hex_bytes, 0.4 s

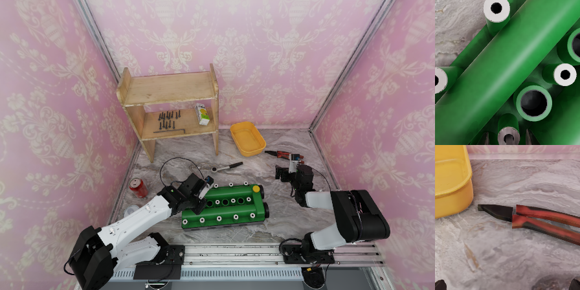R 354 797 503, -3 44 90, 100 2 3, 95. L -74 777 311, 28 90 32, 75 0 -66, 30. Camera 885, 0 77 63, 100 0 0

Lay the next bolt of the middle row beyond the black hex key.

8008008008008008000008037F77FF800800800AF6
